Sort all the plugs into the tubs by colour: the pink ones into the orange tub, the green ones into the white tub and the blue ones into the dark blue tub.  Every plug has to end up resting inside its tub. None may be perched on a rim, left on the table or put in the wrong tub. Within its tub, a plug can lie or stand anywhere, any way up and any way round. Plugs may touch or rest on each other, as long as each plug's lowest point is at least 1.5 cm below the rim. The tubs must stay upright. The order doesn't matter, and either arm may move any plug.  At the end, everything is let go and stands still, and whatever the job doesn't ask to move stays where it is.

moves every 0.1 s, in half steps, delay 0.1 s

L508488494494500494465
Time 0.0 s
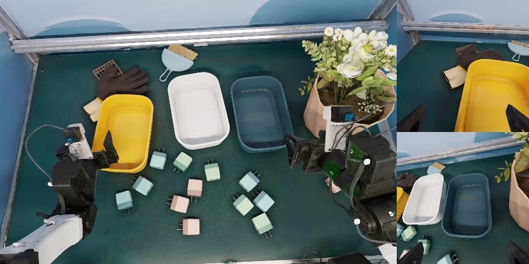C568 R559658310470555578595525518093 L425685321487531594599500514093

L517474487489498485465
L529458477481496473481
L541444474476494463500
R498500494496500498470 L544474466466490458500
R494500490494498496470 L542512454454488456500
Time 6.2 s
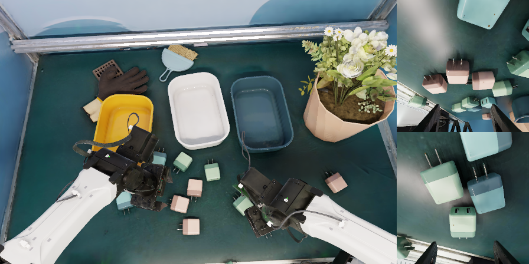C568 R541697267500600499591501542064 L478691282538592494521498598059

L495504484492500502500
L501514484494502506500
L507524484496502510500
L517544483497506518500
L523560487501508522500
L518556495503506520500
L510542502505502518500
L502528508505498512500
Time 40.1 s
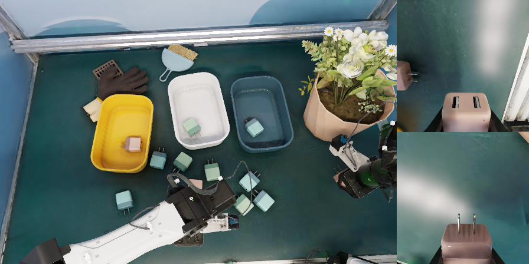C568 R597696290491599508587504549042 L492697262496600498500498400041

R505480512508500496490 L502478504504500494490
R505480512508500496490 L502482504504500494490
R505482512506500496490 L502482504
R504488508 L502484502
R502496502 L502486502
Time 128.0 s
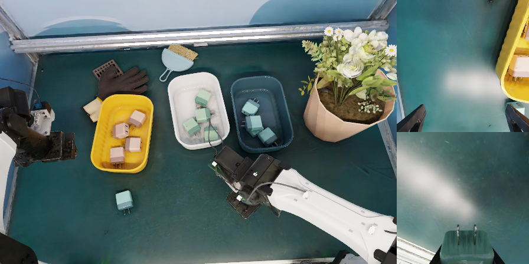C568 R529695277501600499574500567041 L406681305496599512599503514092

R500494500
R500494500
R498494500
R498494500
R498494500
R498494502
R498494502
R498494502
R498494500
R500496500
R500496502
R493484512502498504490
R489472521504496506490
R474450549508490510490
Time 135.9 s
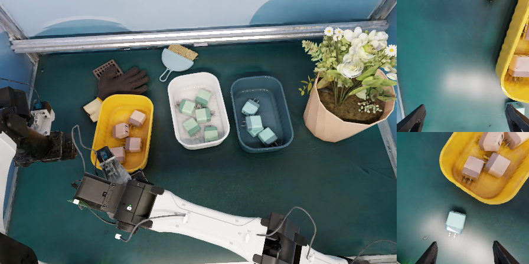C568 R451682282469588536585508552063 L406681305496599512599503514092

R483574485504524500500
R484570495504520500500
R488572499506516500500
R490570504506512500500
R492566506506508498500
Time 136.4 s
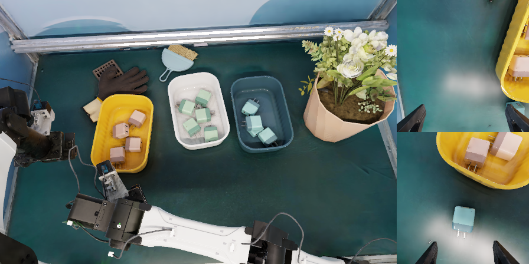C568 R449691277473588538590509543063 L406681305496599512599503514092

R488554505506506500500
R488550505506506500500
R492552504506506498500
R494556506506504498500
R496558506506504496500
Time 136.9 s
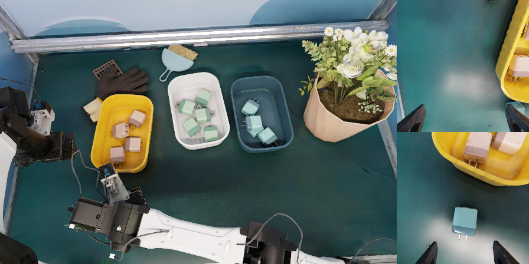C568 R448694277472588539590510541063 L406681305496599512599503514092

R498554508506504496500
R496544508506504498500
R496540508506504498500
R498538506506504498500
R498534508506504498500
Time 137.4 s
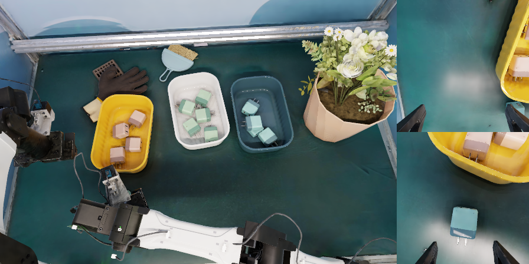C568 R448697277472588539591510541063 L406681305496599512599503514092

R498534506506504496500
R498532506506502496500
R498530506506502498500
R498530506506502496500
R498530506506502496500
R498530506506502496500
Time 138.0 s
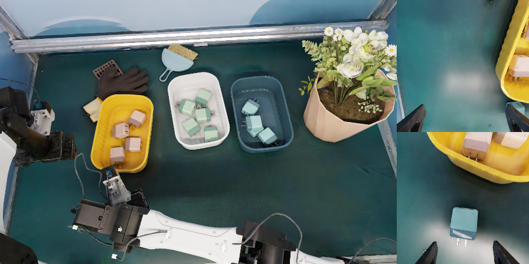C568 R448698277472588539591510541063 L406681305496599512599503514092

R498530506506502496500
R498530506506502496500
R498530506506502496500
R498530506506502496500
R498526506
R498520504
R500510504
R500502504
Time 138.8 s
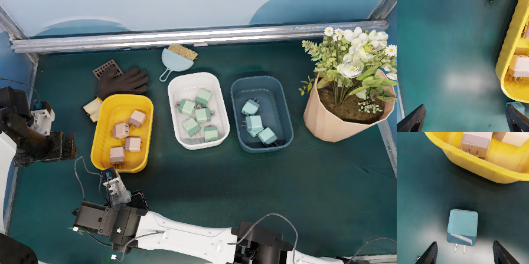C568 R448701277474588541591508541063 L406681305496599512599503514092

hold
hold
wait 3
R502504500
hold
hold
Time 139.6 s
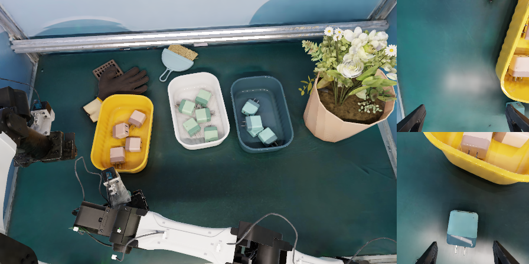C568 R448701278474587542591508541063 L406681305496599512599503514092

hold
hold
R492512506498506500500
R486524509498510500500
R481532513500510500500
R489536515500510500500
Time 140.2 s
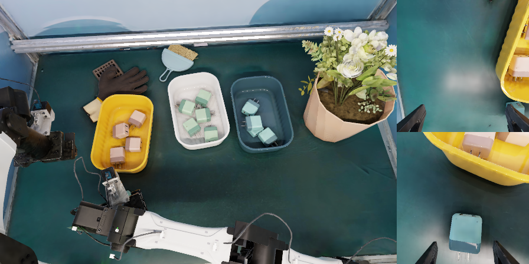C568 R446704278474587542592508539063 L406681305496599512599503514092

R495524516500508500500
R493512516
R489502513
R489498513
R489498513
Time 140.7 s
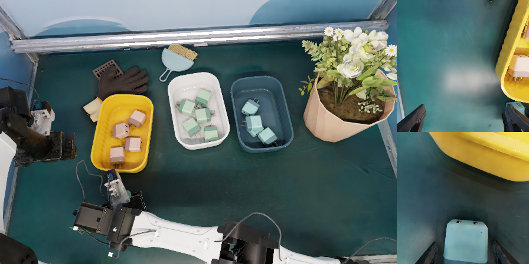C568 R445711279477588542593506537063 L406681305496599512599503514092

R489498513
R491496514500502504462
R491494514500502504462
R493492514500502504481
R493492514500502504483
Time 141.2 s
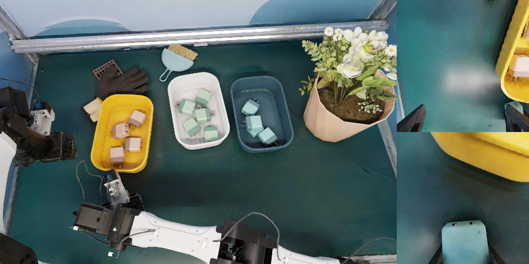C568 R445712279477588542593507536043 L406681305496599512599503514092

R493490512500502502483
R493492512500502504483
R497480512
R502470510
R504446506
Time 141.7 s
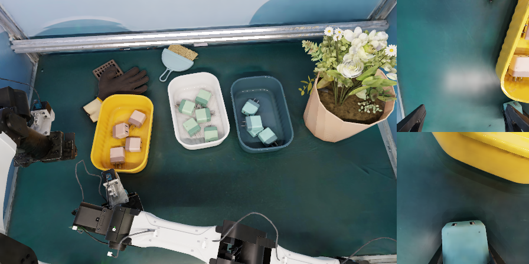C568 R444712279476587542593507536043 L406681305496599512599503514092

R506420502
R508398492
R515388485
R517396483
R513396487502502506490
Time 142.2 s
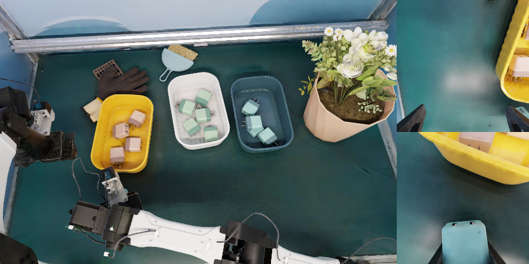C568 R446706279479588542593505536043 L406681305496599512599503514092

R504410490502502508490
R502426494502502508490
R502438498502502508490
R502442500502502508490
R500442502502500508490
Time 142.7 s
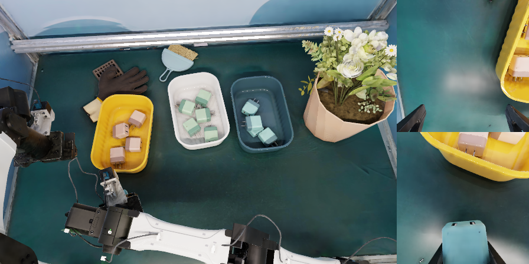C568 R447701277480589542593505535043 L406681305496599512599503514092

R498442502502500508490
R498440502502500510490
R496440502504500510490
R498444502502500510490
R498444502502500510490
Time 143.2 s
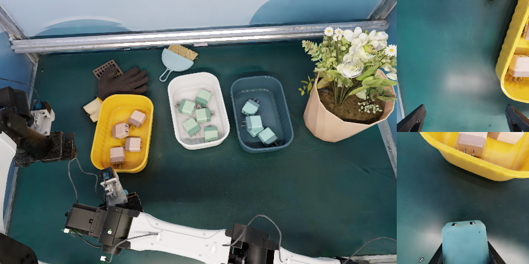C568 R447700277480589542593504535043 L406681305496599512599503514092

R498444502502500510490
R498444502502500510490
R498444502502500510490
R498450502502500508490
R500468500
R500492500
R502504500
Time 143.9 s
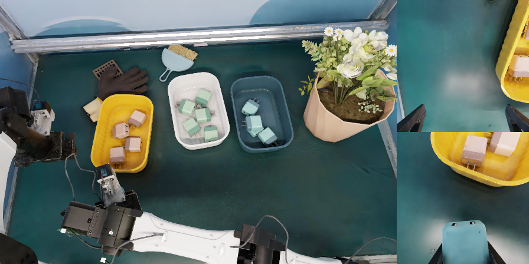C568 R446693277476587543593509535043 L406681305496599512599503514092

R500504502
R500504502
R498504502
R498506500
R498506500
R498504502
R498506502
R498504502
R508492508
R517478517
R542452534
R564430551
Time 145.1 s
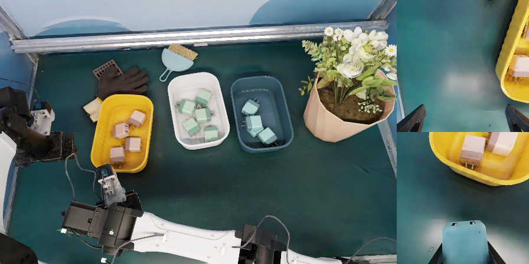C568 R448691277476587542593508536043 L406681305496599512599503514092

R573434566
R569452567
R559480557
R552504551498494500490
R548512550498492502490
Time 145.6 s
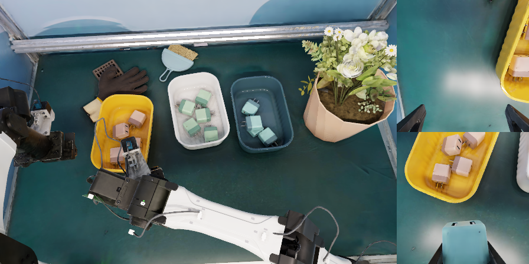C568 R464679289478587544594507533043 L406681305496599512599503514092

R548510552498494502490
R547502556500494506490
R547496558500494508490
R547498554500492506490
R545500556500492506490
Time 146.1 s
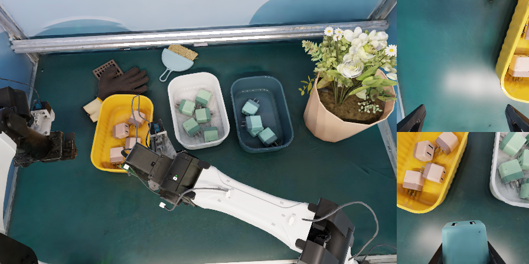C568 R478680300480588543595506532043 L406681305496599512599503514092

R545502556500492506490
R546506552498492504490
R547504554498492504490
R549502554500490506490
R549504554500490506490
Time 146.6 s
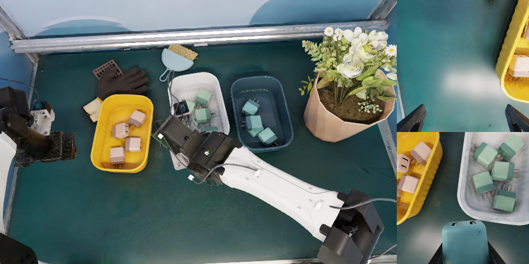C568 R492680311480588543595506532043 L406681305496599512599503514092

R549502554500490504490
R547502556500490506490
R545504554500490504490
R550504552500490504490
R549504554500490504490
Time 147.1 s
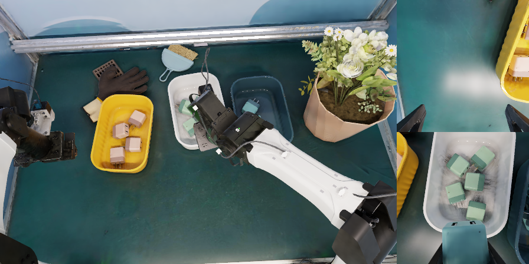C568 R506680323479588543595507532043 L406681305496599512599503514092

R549504554500490506490
R549504554500490506490
R549504556500490506490
R547504554500490504490
R547506556500490504490
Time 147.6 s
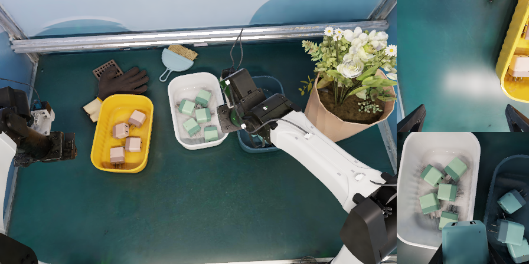C568 R520680334479588543595507531043 L406681305496599512599503514092

R547508558500490504490
R545510562500488506490
R541534560498490506490
R539560558496490504490
R530570549496488504490
